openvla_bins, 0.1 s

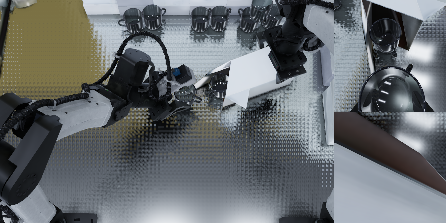R 265 -117 870, -5 37 93, 33 88 -34, 86. L 37 -36 858, 78 0 62, 29 88 -37, 51. Camera 852, -4 -34 -94

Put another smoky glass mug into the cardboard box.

128 128 128 128 128 128 220 128 128 128 128 128 129 121
